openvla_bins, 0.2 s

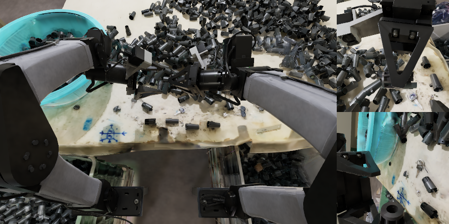R 17 -93 477, -89 -6 45, 43 25 87, 22. L -31 -99 469, 95 8 29, 0 96 -27, 77. Camera 563, -1 -42 -91

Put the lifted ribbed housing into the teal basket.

128 128 128 127 128 128 0 128 128 128 128 128 128 217
